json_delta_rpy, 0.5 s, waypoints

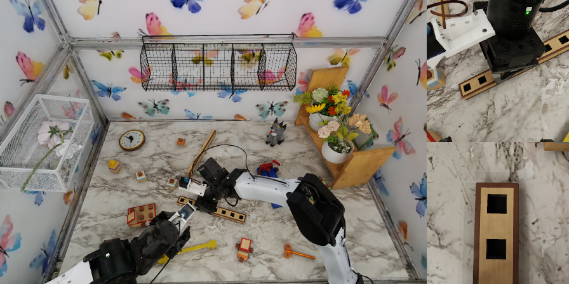R 307 110 34, 15 48 -86, 95 -30 0, 53. L 174 157 172, 73 -34 -60, -59 -75 -30, 54. Camera -120 62 867, 65 0 -76, -1 -100 0

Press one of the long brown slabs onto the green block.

{"right": {"position": {"x": -3.0, "y": -1.7, "z": -14.6}, "rotation": {"roll": -1.0, "pitch": 0.9, "yaw": -1.2}, "grip": 0.57}, "left": {"position": {"x": -0.1, "y": -0.2, "z": 0.0}}}
